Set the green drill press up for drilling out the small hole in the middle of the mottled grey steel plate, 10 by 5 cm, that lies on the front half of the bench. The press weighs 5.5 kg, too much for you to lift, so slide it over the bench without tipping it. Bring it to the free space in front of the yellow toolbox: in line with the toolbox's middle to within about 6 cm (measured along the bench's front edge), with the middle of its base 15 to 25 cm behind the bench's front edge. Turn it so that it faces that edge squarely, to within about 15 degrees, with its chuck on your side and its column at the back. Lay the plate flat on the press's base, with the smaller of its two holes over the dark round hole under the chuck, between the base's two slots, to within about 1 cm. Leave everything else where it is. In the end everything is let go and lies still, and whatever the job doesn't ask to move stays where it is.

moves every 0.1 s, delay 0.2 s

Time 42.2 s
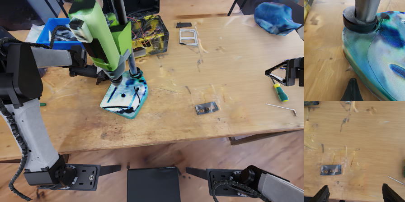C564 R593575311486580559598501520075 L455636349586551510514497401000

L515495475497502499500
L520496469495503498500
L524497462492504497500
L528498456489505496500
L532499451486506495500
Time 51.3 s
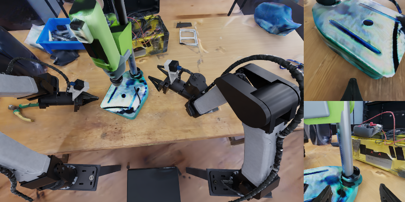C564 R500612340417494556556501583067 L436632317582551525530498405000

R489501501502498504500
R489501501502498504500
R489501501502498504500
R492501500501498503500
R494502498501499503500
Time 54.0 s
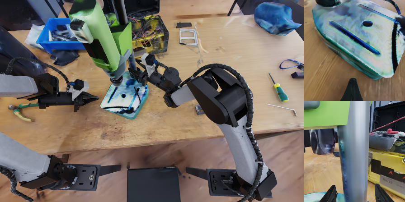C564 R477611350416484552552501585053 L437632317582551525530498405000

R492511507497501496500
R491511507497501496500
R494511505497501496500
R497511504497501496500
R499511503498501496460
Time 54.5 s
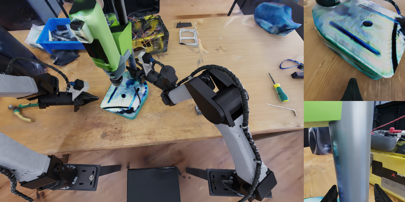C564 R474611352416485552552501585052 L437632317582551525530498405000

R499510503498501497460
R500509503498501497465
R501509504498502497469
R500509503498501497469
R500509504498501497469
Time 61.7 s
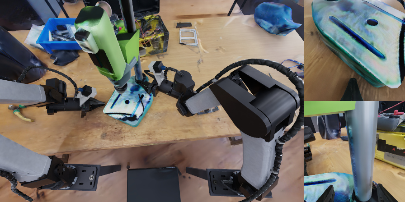C564 R489612335413505549549505587061 L444635311583551523530494405000

R543486494493509487500 L507492503504499501500
R546482495493511487507 L508492501504500500500
R546484496493512487500 L508492500503500500500
R548489496491512486500 L508492500503500499500
R549492496490513486500 L511492497502501499500
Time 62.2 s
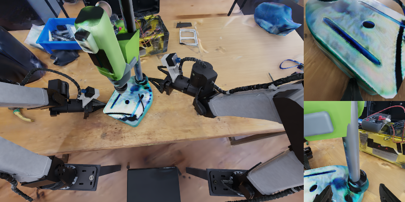C564 R502602331417517554555505583068 L447635310583551523530494405000

R550494495489513485500 L513491494501502497500
R550495493489513485500 L516491491500503496500
R551496492488512486508 L519491487498504495500
R551493493489512486508 L521491484497505494500
R550488494490512487505 L524490481496507493500
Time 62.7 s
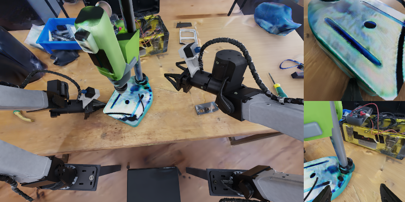C564 R519594328428533561566506575070 L447635310581552526533496406000

R549485493491512488500 L527490478495508491500
R550485491491512488500 L529490475495508490500
R551486490491512489500 L531489473494508489500
R551487489491512489500 L531489472493508489500
R551488488491511490500 L531489472493508489500
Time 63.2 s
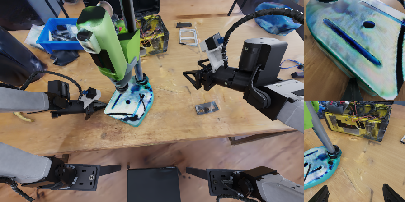C564 R537589326442549566577506563076 L448635309581552526532497405000

R550488487491511490500 L531489472493508489500
R550487486491510491500 L531489472495508489500
R549487485492510492500 L531489473496508490500
R549487484492510492500 L530490475496508491500
R548487483492510492500 L529490477497508492500
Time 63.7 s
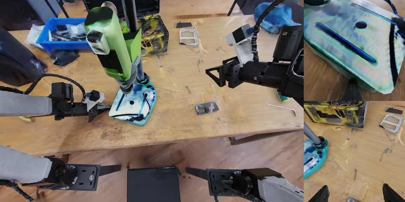C564 R555584323457561567586506550076 L453634306583550524530495405000

R547486482492509493500 L529490479497507493500
R547486482492509493500 L528490480498507493500
R547488482492509493500 L527491482499507494500
R544490483492508493500 L526491484500507495500
R540493484491507494500 L523491487501506495500
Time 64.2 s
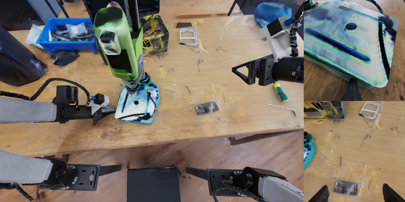C564 R574579319471569566593505536076 L459634302585548521527495404000

R532496486492505495500 L521492488501505496500
R527496487493504495500 L519492490501505496500
R523496489494503495500 L518492492501505497500
R521495490495503496500 L517492492501505497500
R519495492496503496500 L516493492502505498500
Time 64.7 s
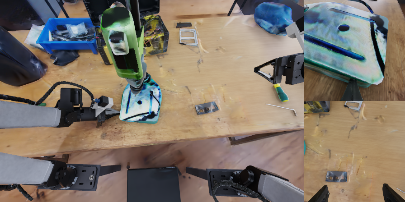C564 R587576315480576562596504526076 L464633299586547519525494403000

R517496492497503496500 L515493493502505498500
R515496493497502496500 L515493494503505498500
R514496494498502496500 L514493494503505498500
R511496495499501496500 L515492495503504498500
R509497496499501497500 L517492495504504498500
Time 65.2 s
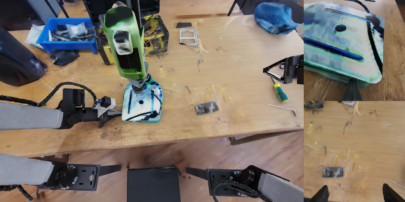C564 R592575313483578560597504522076 L466633299586547518524493403000

R507497497499501497500 L517492495504504498500
R507496497500501497500 L515492496504505498500
R507496497500500497500 L511492497503504498500
R506496497 L509492498503504498500
R505496498 L509492498503504498500
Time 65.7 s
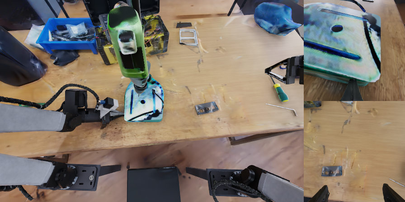C564 R593575313484579559598504522076 L469633298586547518523494403000

R503498499 L509492498503504498500
L509492498503504498500
L509492498503504498500
L509492498503504498500
L509492498503504498500
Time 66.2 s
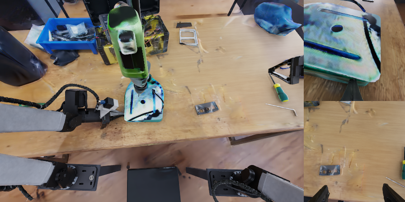C564 R594574312486579559598501522076 L469633298586547518523494403000

L509492498503504498500
L500486496503504498500
L491481494503504498500
L489471485504503498514
L490463480505501498507
L505463473505500499510
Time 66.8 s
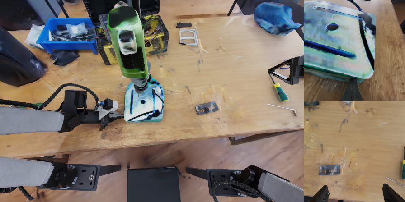C564 R594574312486579559598501522076 L467632295586548516522492403001

L517469466
L523478468499498500505
L530486483497496500510
L535491497497493500510
L541492508499492500506
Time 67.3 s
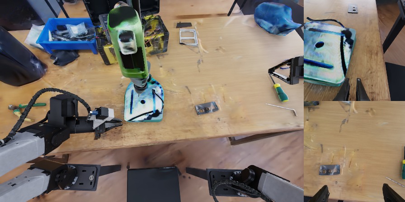C564 R594574312486579559598501522076 L471620283587546516519499402014

L529490514502491499500
L530486519505490497510
L536481522507490495510
L547481518507493495506
L538477520508493493500
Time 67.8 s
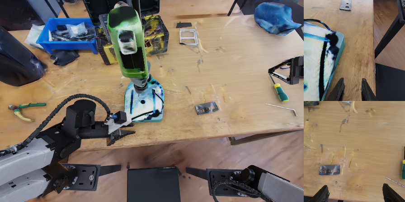C564 R594574312486579559598501522076 L483623279584552514520492402028

L540471526510492492510
L543472525510492491510
L552474522509494492506
L541475520508495492500
L540474523508494491508
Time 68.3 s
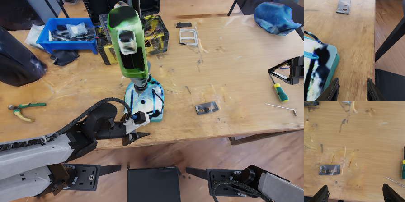C564 R594574312486579559598501522076 L497624280583554515522493403041

L542476524507495491508
L551479524507496492505
L541478520507497492500
L540479522507497491507
L541481524506497491506
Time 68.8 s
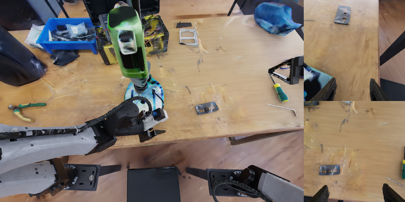C564 R594574312486579559598501522076 L512625284583554517524495403049

L549484526505498492500
L540481521505499492500
L539481521506499492507
L540485522505499493507
L547489524504500494505
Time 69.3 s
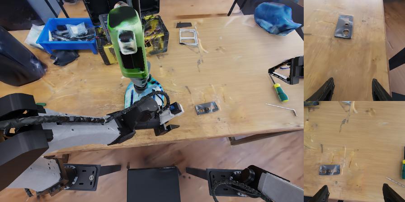C564 R594574312486579559598501522076 L525626290583552518524496403056

L537488519504499494500
L536488518504499495507
L535490517503500495506
L538491519503500495500
L534491517503500495500
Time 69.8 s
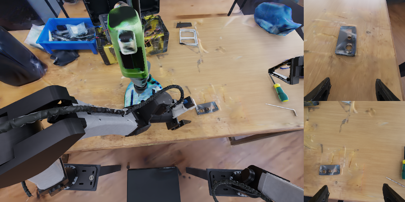C564 R594574312486579559598501522076 L538627296585550518523497403066

L525490512503500496500
L522489509503500496505
L521488508503500496505
L521488509503500496500
L519488508503500496500
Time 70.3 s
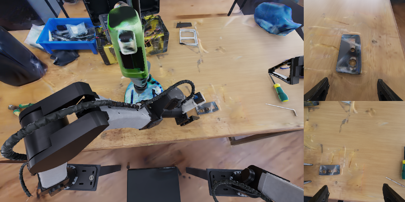C564 R594574312486579559598501522076 L547629301585550518522497403070

L517489508503500496500
L517488507503500495500
L518488507503500495500
L517487506503500495500
L515486505503500495500
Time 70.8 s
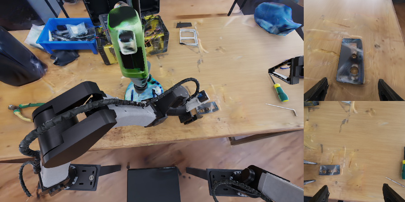C564 R594574312486579559598501522076 L550630303585550517522497402072

L512485504503500495500
L510486504503500495500
L510486504503500495500
L510485504503500495500
L510485504503500495500
L509486503503500495500
